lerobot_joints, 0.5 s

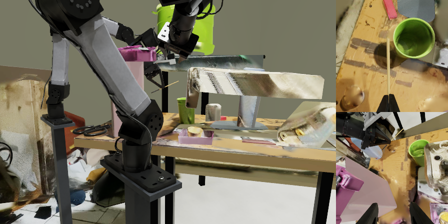R joints 6 55 59 -53 -41 -9, 227 -171 259, 42 71 -56, 62 -68 -40, 42. L joints -36 97 76 -34 4 2, 354 46 147, 43 -38 -82, -64 -77 2, 2. Camera -265 -733 238, 63 75 -20, 77 -64 1
{"right_j1.pos": 5.7, "right_j2.pos": 54.6, "right_j3.pos": 59.4, "right_j4.pos": -53.3, "right_j5.pos": -41.2, "right_j6.pos": -8.8, "right_grip.pos": 45, "left_j1.pos": -35.8, "left_j2.pos": 96.8, "left_j3.pos": 76.3, "left_j4.pos": -34.1, "left_j5.pos": 4.1, "left_j6.pos": 2.2, "left_grip.pos": 3}

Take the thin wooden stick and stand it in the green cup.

{"right_j1.pos": 16.7, "right_j2.pos": 76.7, "right_j3.pos": 83.7, "right_j4.pos": -59.6, "right_j5.pos": -28.5, "right_j6.pos": 12.0, "right_grip.pos": 35, "left_j1.pos": -35.6, "left_j2.pos": 90.4, "left_j3.pos": 66.0, "left_j4.pos": -12.5, "left_j5.pos": 14.9, "left_j6.pos": 7.7, "left_grip.pos": 0}
